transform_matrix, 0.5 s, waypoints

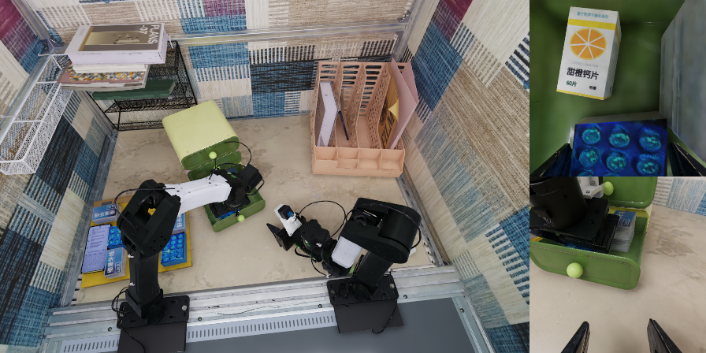R 224 -75 67, 73 60 -33, 64 -77 0, 49. L 318 88 35, 35 25 -90, 42 -90 -8, 84. Camera -150 -21 901, 55 -3 -84, -10 -100 -2
right matrix: 0.251 0.637 0.729 0.224 0.207 -0.771 0.603 -0.075 0.946 0.000 -0.325 0.067; gripper: 0.049
left matrix: 0.837 0.419 0.352 0.318 0.349 -0.904 0.247 0.088 0.422 -0.084 -0.903 0.035; gripper: 0.084

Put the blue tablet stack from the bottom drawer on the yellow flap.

right gripper: 0.050
left matrix: 0.837 0.419 0.352 0.318 0.340 -0.902 0.266 0.093 0.429 -0.103 -0.897 0.035; gripper: 0.025
